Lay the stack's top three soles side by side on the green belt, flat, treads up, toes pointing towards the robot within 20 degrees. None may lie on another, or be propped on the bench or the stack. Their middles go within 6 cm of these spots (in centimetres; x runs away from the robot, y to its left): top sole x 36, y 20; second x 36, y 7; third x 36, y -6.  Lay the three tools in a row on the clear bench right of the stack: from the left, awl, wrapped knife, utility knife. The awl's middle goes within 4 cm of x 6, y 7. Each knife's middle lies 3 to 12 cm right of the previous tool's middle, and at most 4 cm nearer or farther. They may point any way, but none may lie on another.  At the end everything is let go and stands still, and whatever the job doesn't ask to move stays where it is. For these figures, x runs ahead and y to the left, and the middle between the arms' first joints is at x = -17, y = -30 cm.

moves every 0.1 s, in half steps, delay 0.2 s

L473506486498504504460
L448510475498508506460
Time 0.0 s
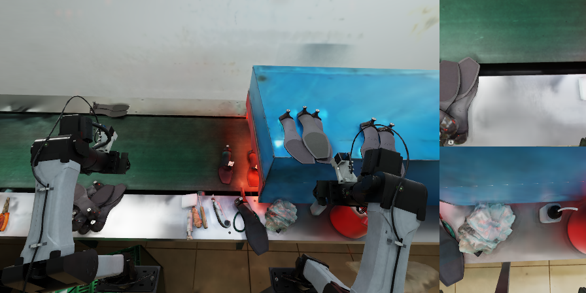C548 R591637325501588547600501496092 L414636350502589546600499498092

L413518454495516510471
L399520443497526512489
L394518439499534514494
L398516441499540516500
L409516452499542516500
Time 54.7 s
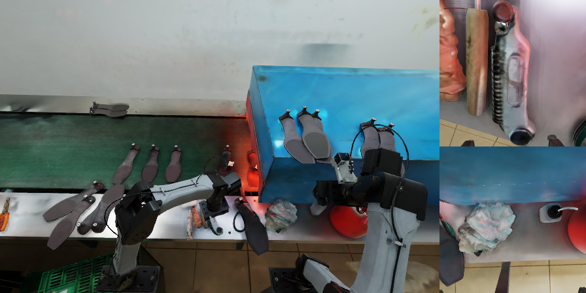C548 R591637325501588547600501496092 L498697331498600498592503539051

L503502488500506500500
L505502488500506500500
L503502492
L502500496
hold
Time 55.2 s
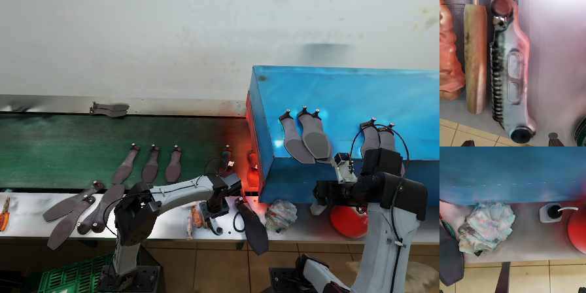C548 R591637325501588547600501496092 L498697330499600498593502537051

hold
hold
L502520500
L504540500
L502552496
L498558496
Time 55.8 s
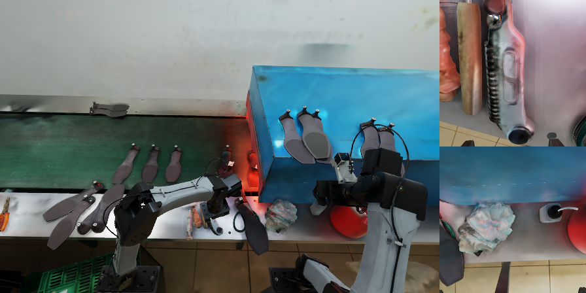C548 R591637325501588547600501496092 L499699330501600499593500536051

L496558496496500506500
L492562495495500508500
L490560495493500510500
L492554495493498510500
L492544497493498510500
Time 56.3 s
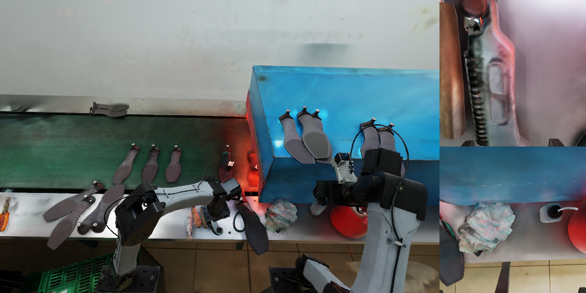C548 R591637325501588547600501496092 L501704330503600501593497536051

L492536497495498510500
L490532495495498510500
L492530495495498508500
L492530495495498508500
L490530497495498508500
L492524497495498508500
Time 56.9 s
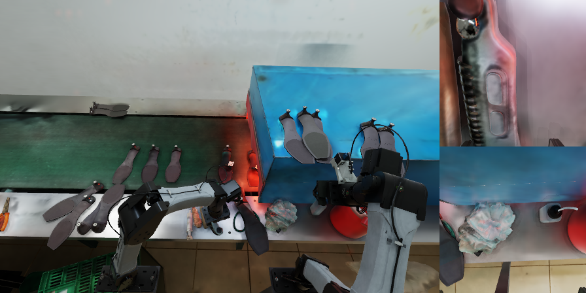C548 R591637325501588547600501496092 L501707330502600500593498536051

L494514500
L498504502
hold
hold
L502498502500500500474
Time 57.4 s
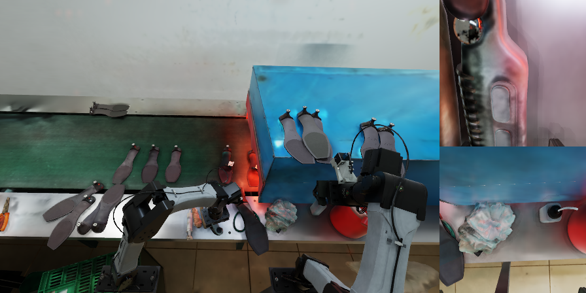C548 R591637325501588547600501496092 L500711330499600498593502536051

L502498504500500500474
L502498504502500498488
L504498504502500498489
L500498502500500500489
L500498502500500500489
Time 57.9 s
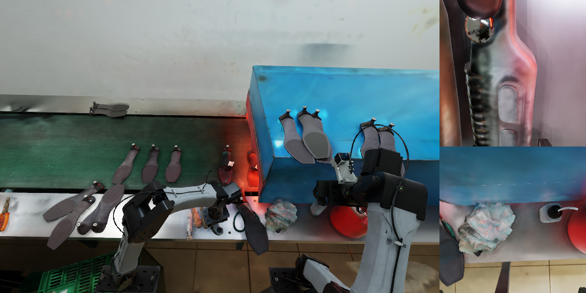C548 R591637325501588547600501496092 L499711330499600498593502536037

hold
L504498504
L509486509504500496490
L519474513506500492490
L517454513506500492490
L513438511504500494490
L500432502502500498490
L494428498500500500490
L496440498
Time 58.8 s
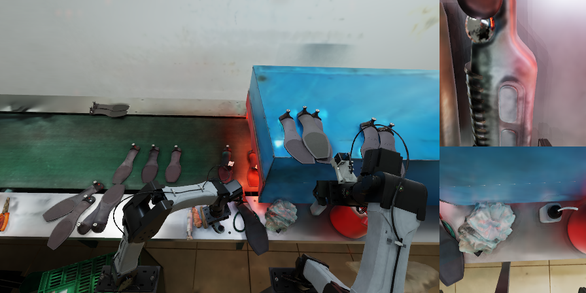C548 R591637325501588547600501496092 L500706330498600498593503536037

L506452504506500492490
L508460506507500490490
L506462506507500490490
L508462506507500490490
L508462505507500490490
L506468504506500492490
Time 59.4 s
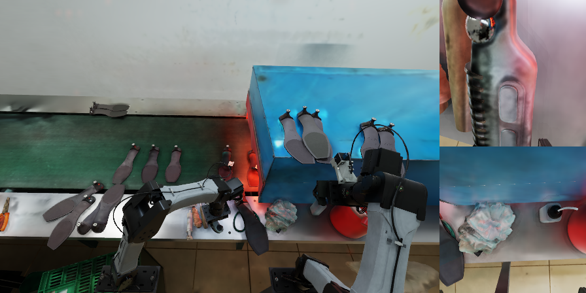C548 R591637325501588547600501496092 L499703330495600496593506536037

L504480504504500494490
L500494502
hold
hold
hold
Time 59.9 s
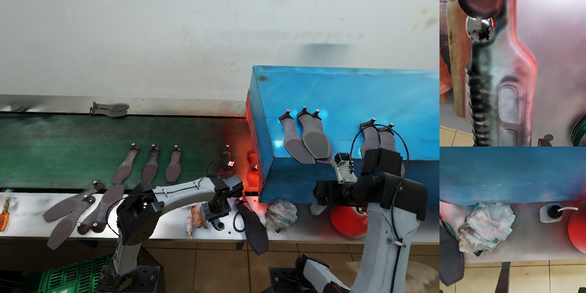C548 R591637325501588547600501496092 L500698330500600499593501536037

L470502500500506502490
L440500498500512502490
L394500495498522502490
L368502502500530502490
L348504500498538502490
L342506498498544502490
L348514494498546502490
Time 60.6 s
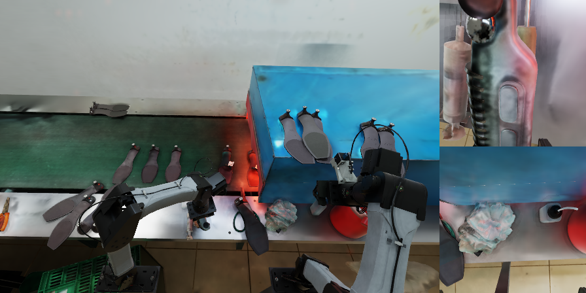C548 R591637325501588547600501496092 L480696330500600499596500528037

L358518493498548502490
L382538490496544504490
L398552492496542504490
L433568490494534504490
L455574485494526504490
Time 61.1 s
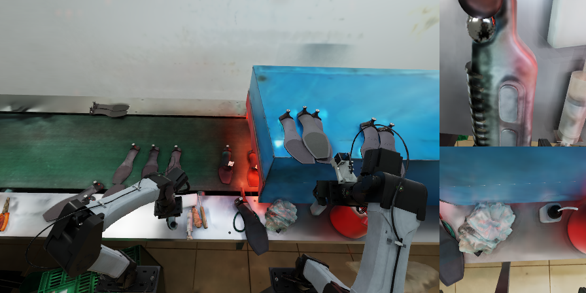C548 R591637325501588547600501496092 L452699331501600501600499510037

L475566484494518502490
L481560481490512503490
L485544481488508503490
L489534481488504503490
L491526481490502503490
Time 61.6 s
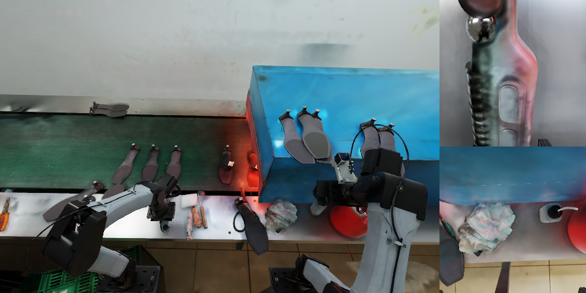C548 R591637325501588547600501496092 L447707332501600503600499500037

L493526482490502503490
L493526482490502503490
L493524482490502503490
L493520486492502501490
L497510492
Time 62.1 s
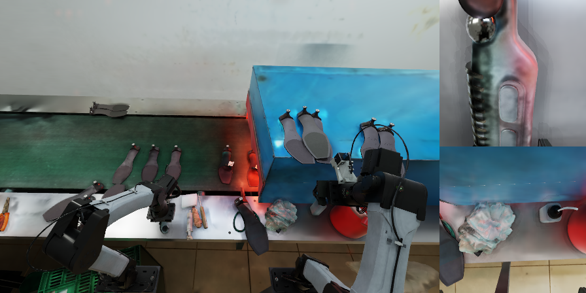C548 R591637325501588547600501496092 L447709331500600501600500499037

L498504496
L502502498
hold
hold
hold
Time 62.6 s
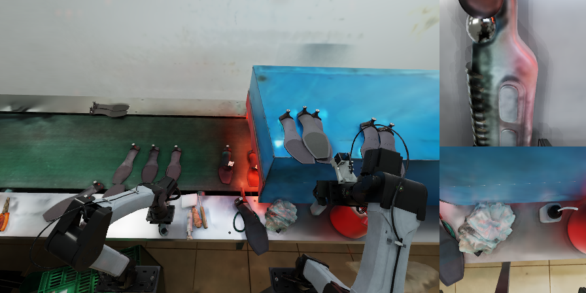C548 R591637325501588547600501496092 L446711330499600498600501498037

hold
L500500500500500500518
L500500500500500500518
L500500500498500500512
hold
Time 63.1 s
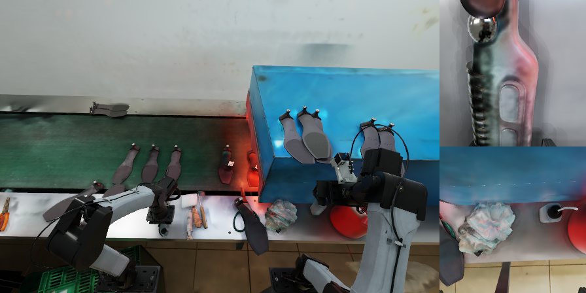C548 R591637325501588547600501496092 L446711330499600499600501498054

hold
hold
L507480512506500498500
L512462525510500495500
L526430532512498495500
L536402530512496495500
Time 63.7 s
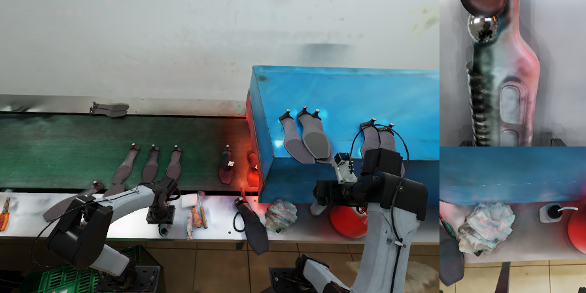C548 R591637325501588547600501496092 L446710330500600498600500498054

L574398533510486495500
L608408531506478496500
L624436530502468500500
L623464526498462502500
L613478525498460502500
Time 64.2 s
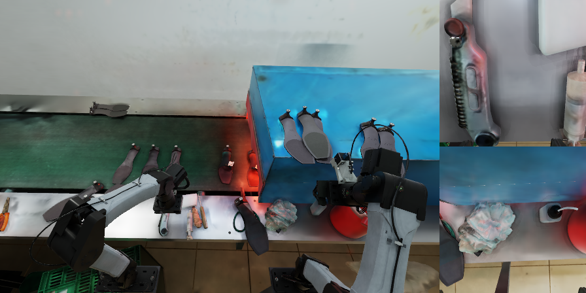C548 R591637325501588547600501496092 L458694335500600500600500500054

L605478527500462500500
L589480524502468498500
L579482519504472498500
L559486512502478500500
L550488509502482500500
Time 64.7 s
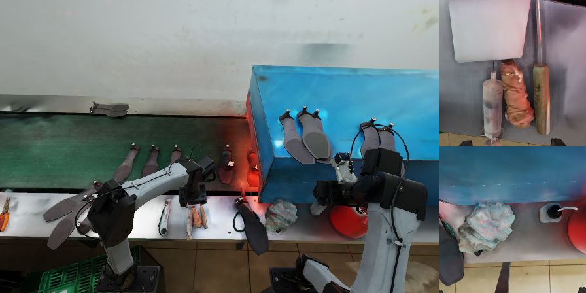C548 R591637325501588547600501496092 L479690340499600498598501518054

L532490504502486500500
L520492501502490500500
L512494499502494500500
L510494499
L510496499
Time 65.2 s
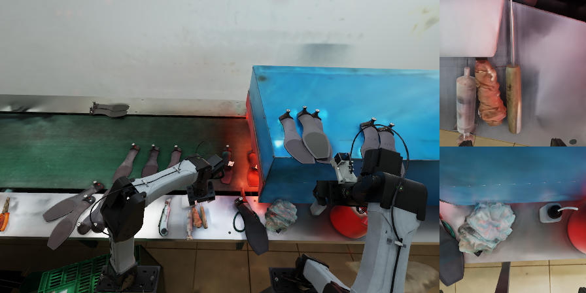C548 R591637325501588547600501496092 L485689342500600498597501526054

L510496499
L508496499
L504498498
hold
hold
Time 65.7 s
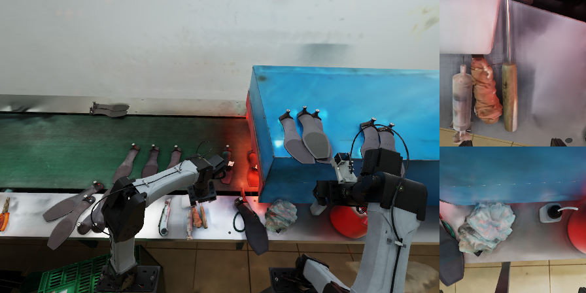C548 R591637325501588547600501496092 L487689342500600499596500527054

hold
hold
L498526502500500500478
L496552502500500500478
L490574495498500504489
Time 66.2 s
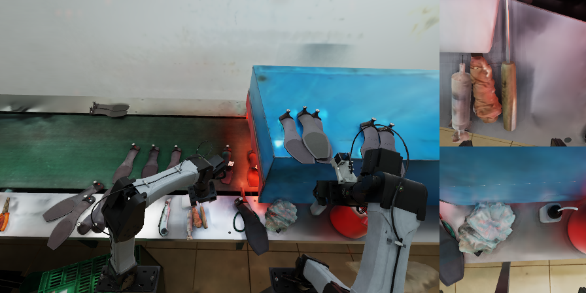C548 R591637325501588547600501496092 L487689342500600499596500527043

L485584489494500508500
L485578491496500506500
L485570491
L483560489
L481554489496500506500
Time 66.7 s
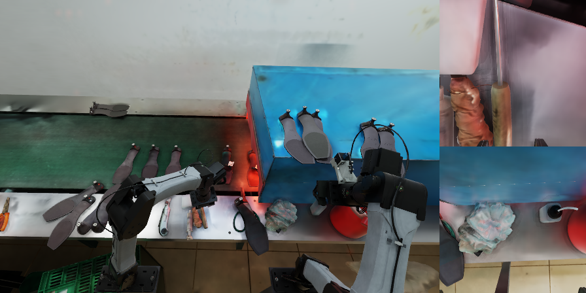C548 R591637325501588547600501496092 L488701342501600500596499527032

L483546491496500506500
L486538493
L486528495
L486520493
L484516493
